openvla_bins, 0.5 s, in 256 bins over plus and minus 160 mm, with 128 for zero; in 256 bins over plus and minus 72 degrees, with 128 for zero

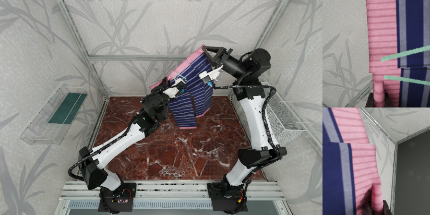R 176 -234 533, -81 -57 11, -19 8 -98, 12. L 26 -129 620, 19 -88 44, 70 44 56, 12. Camera 887, -1 -63 -77

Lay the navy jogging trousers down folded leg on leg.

118 97 167 116 109 127 25 128 128 128 128 128 128 0
